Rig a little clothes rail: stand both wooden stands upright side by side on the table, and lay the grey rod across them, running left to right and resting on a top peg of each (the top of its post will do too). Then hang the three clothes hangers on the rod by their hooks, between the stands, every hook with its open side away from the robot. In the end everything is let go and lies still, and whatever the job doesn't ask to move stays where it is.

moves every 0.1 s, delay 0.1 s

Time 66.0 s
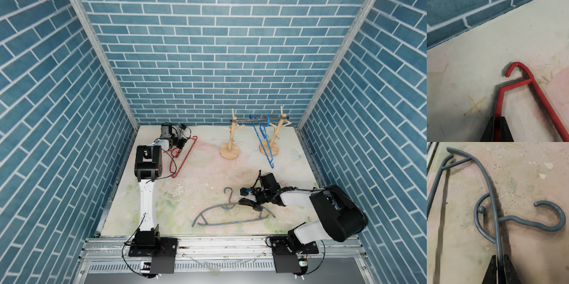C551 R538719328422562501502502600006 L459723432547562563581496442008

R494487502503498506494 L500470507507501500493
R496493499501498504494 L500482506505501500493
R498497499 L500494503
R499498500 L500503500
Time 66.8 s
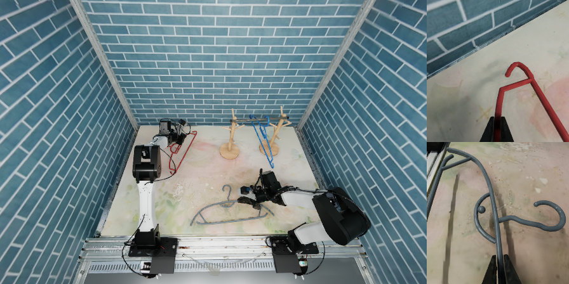C551 R536715328418558500500499600006 L459713434547558566581500442008

L501504499
L500504500
L500504500
L500504499
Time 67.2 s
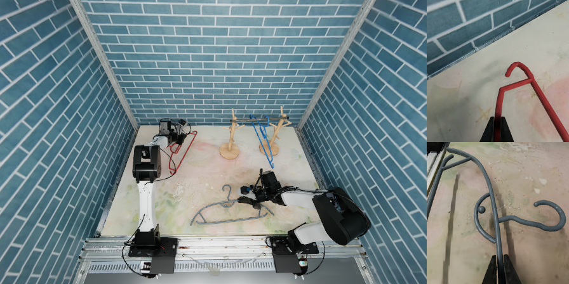C551 R536715329418558501500499600006 L460713434548558566581500441008

L500504499
L500505499
L500505499
L500505499
L500505499
L500505499
R505490505502503496494 L500505499
R511479510504505493494 L500505499
R519463518508508488494 L500505499
R526455521510511483494 L500504499
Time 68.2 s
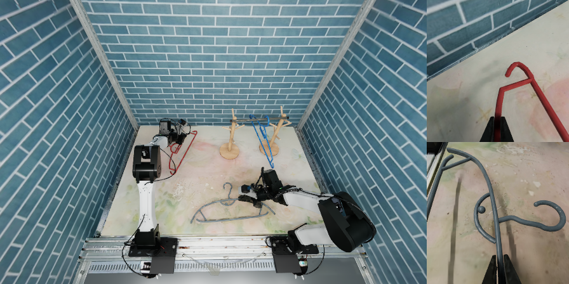C551 R537709331419559505502494600006 L460713434548558566581501441008

R532458518508512479494 L500504499
R536465513506514476494 L500504499
R538474511505515475494 L500504499
R539478510505516474494 L500502500
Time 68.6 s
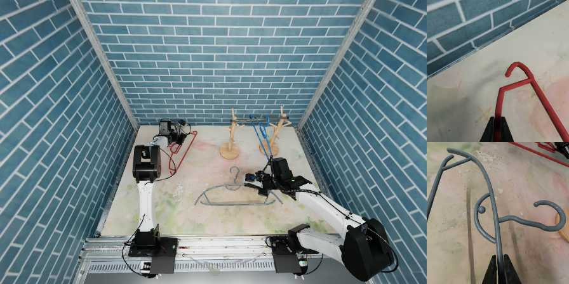C551 R543690340429565525512475596006 L460714434548558566581500441008

R539478511507516475494
R538477512509516476494
R537478513511516477494
R535479513513516478494
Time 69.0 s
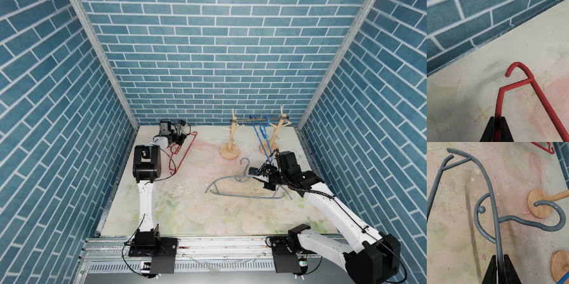C551 R554679345450574544520460589006 L460714434548558566581500441008

R533479513515516479494
R533478515516516479494
R532477516518517480494
R531476517519517481494
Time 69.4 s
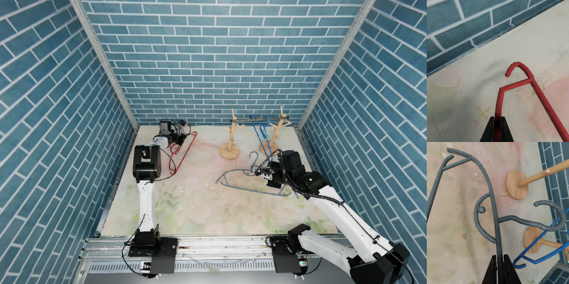C551 R560673348467574559522446581006 L460714434548558566581500441008

R529477517520517483494
R528476519522518484494
R526479522524518485494
R523483523524518485494
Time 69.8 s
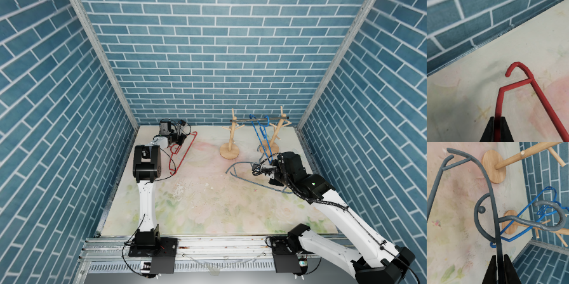C551 R567667351486566574521429568006 L460714434548558566581500441008

R521487525524518485494
R517485526525519486494
R513484528527519487494
R510484529527519488494
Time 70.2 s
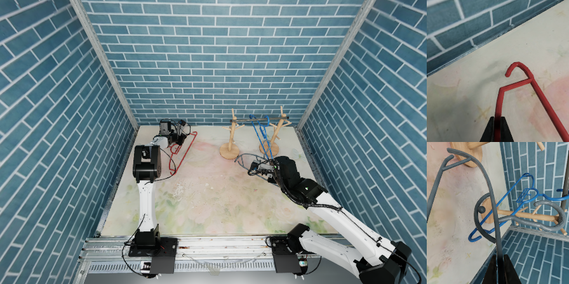C551 R571667357506549587516414548006 L460714434548558566581500441008

R507482531528519489494
R504479532529518491494
R501476530529516494494
R499475527527514496494
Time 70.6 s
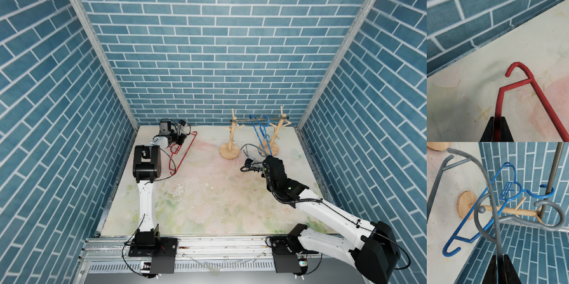C551 R570668365520532593509405531006 L460714434548558566581500441008

R499472525526513498494
R499473523524511499494
R501476519522510500494
R503479516519509500494
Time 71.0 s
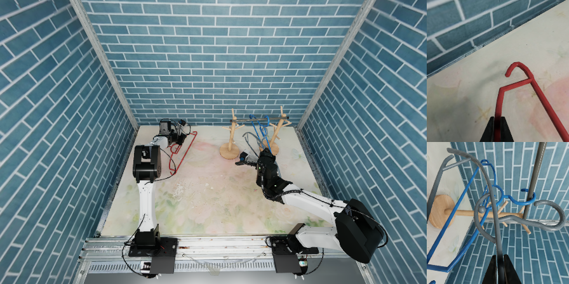C551 R567665374527513595504401512006 L460714434548558566581500441008

R504481513517509501494
R507484511515509501494
R507486509513508502494
R506486508512507502494
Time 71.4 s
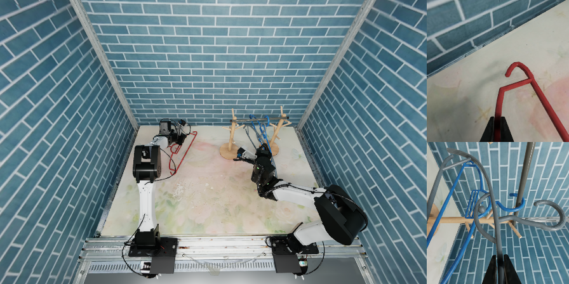C551 R566663379531501595501400500006 L460714434548558566581500441008

R506486507511506502494
R505486508510506503494
R504487509509505503494
R504488509508505503494
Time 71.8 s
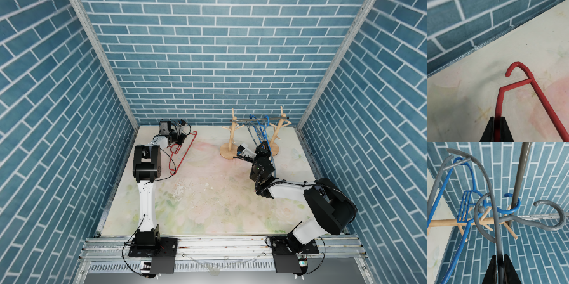C551 R567662382534494594500400494006 L460714434548558566581500441007

R503491508507504503494
R503493508506504503494
R502494508505504503494
R502494509504503503494
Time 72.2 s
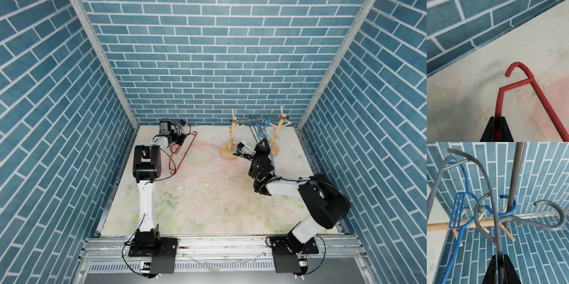C551 R567661385536490593500401490006 L460714434548558566581500441007

R502495506504503502494
R502496503503502502494
R501498502503502502494
R501498501503502502494
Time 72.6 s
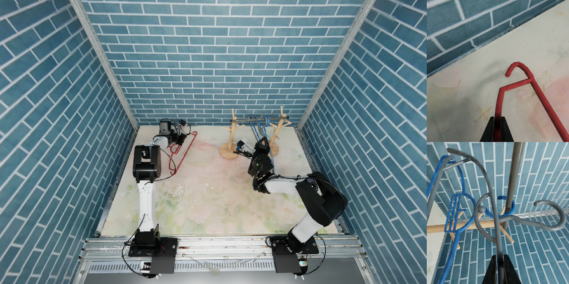C551 R567660386537489592499401488006 L460714434548558566581500441007

R500498501503502503494
R501498501502502503494
R501498501502501503494
R502498500502501502494
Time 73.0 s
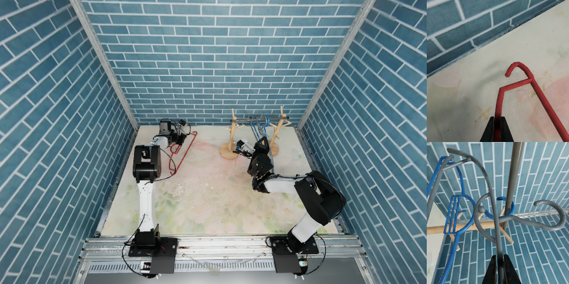C551 R567660387537488592500401487006 L460714434548558566581500441007

hold
hold
hold
hold
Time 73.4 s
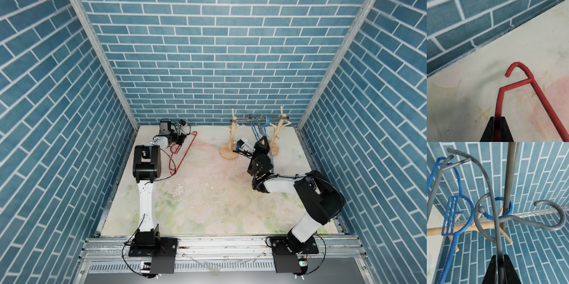C551 R567659387537487592501401486006 L460714434548558566581500441007

hold
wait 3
R498502509
R497502518
R496503524
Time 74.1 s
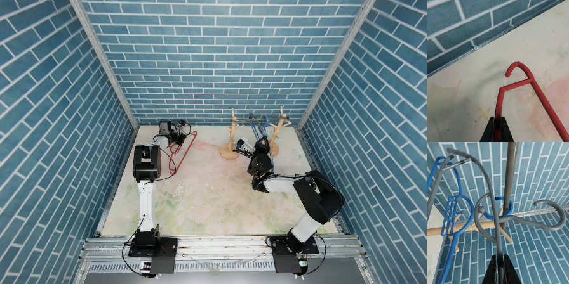C551 R567659388538487591502401485006 L460714434548558566581500441007

R496504525500500499494
R494505521
R493506517
R493506512499497499494
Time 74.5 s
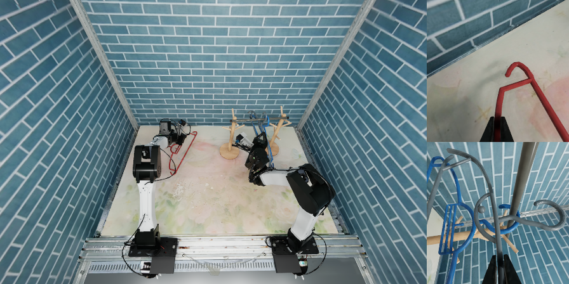C551 R567661395541487590502401485006 L460714434548558566581500441007

R494506510499497499494
R494507509
R495509508
R495509507
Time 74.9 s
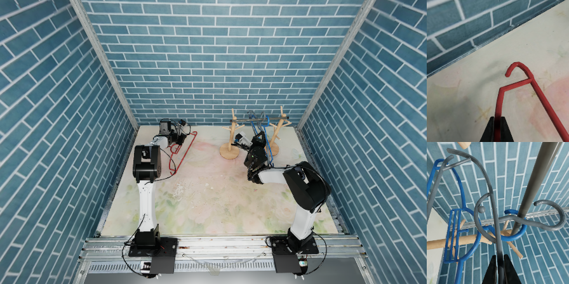C551 R567663398541488590502401486006 L460714434548558566581500441007

R495509507
R495508506
R495507506
R495507504
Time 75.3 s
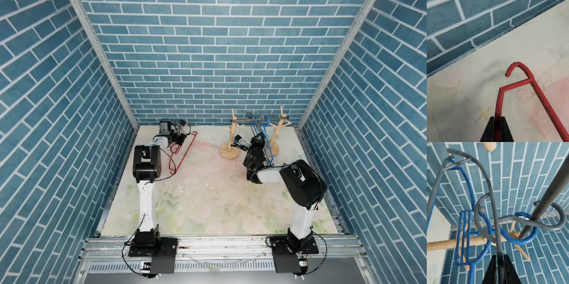C551 R566666400541489591501401487006 L460714434548558566581500441007

R495507503
R496507502
R496507500
R496506500
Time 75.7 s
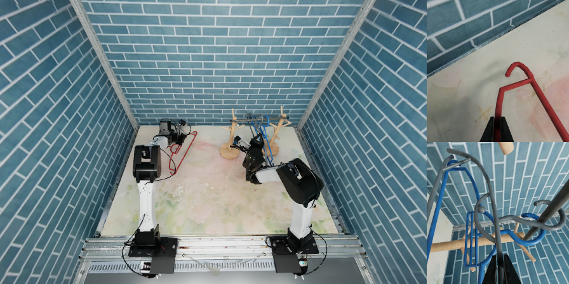C551 R566669400541488591501401487006 L460714434548558566581500441007

R497507498
R497509497
R497511496
R497512496
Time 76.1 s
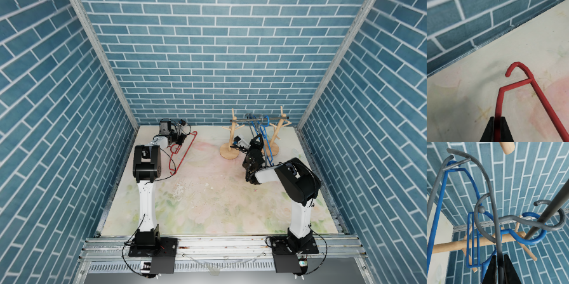C551 R566670400541487590502401485006 L460714434548558566581500441007

R497510497499498498494
R496507498
R496506498499498498494
R496506498498498498494
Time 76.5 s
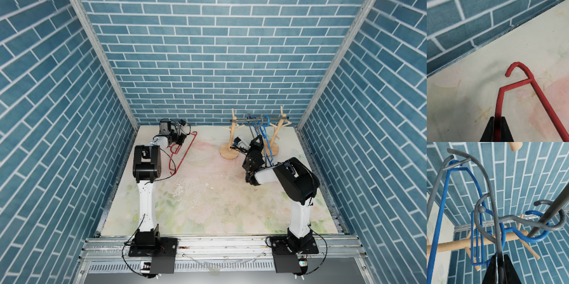C551 R566671400541487590503401484006 L460714434548558566581500441007

R496506498498498498494
R497505498498498498494
R498504499
R498502500
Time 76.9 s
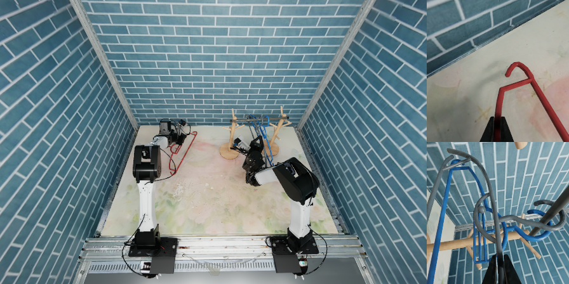C551 R566672399541487590502401485006 L460714434548558566581500441007

hold
hold
hold
hold
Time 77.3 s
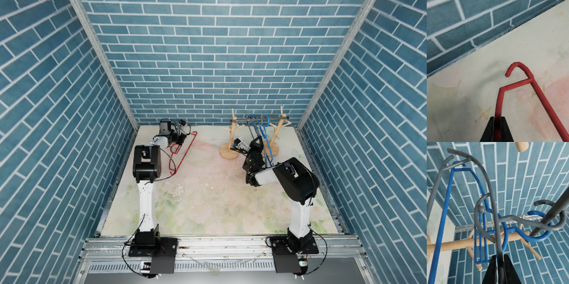C551 R566673399540487591501401485006 L460714434548558566581500441007

R500501500500500500528 L502498492498496502493
R500501500500500500528 L504495484496492504493
R500501500500500500521 L508491470493487507493
L513479462492483509493
R491503493 L513470460493480511493
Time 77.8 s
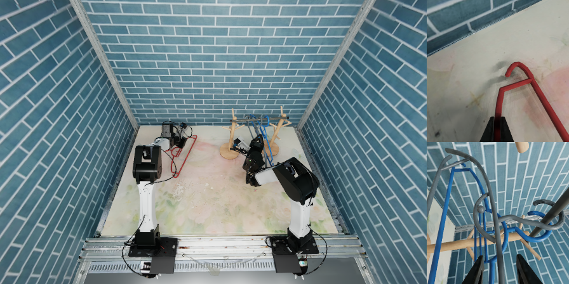C551 R566673399539487591501401485033 L461718428540566564585500447007

R482504487 L509470460494477511493
R483504487 L500482471495481509493
R482498484500502502500 L496492467492480509493
R484492482499504503500 L496497462491478510493
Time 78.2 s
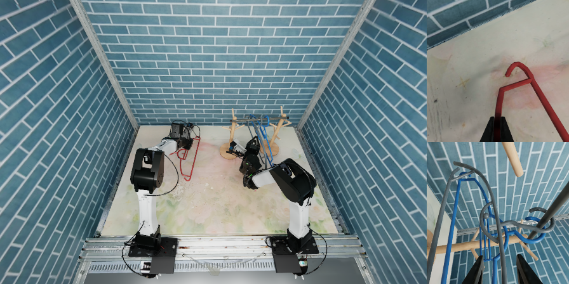C551 R559674397536487593501401486033 L468708418523571566591507460007

R488491484499505503500 L495498463491481508493
R501477489499504504500 L500492463493482508493
R517462496498504505500 L499489463494482508493
R525454499499504506500 L496492462494482509493
